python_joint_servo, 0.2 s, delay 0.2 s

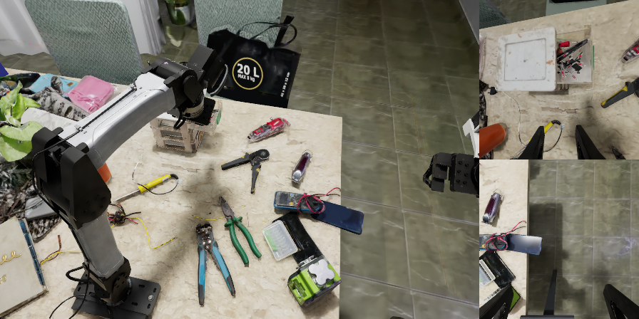R joints -14 77 96 -83 -7 -13, 279 -355 304, 45 2 -89, 1 -100 -1, 95. L joints -22 102 101 -64 -25 -13, 415 224 234, 51 25 -82, 3 -96 -27, 34. Camera -104 -17 778, 59 13 -80, 21 -98 0
right.servo_j([-0.238, 1.350, 1.680, -1.446, -0.122, -0.219])
right.gripper.move(0.095)
left.servo_j([-0.376, 1.775, 1.758, -1.113, -0.431, -0.235])
left.gripper.move(0.034)

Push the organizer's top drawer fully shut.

left.servo_j([-0.456, 2.012, 1.976, -1.122, -0.578, -0.313])
left.gripper.move(0.022)
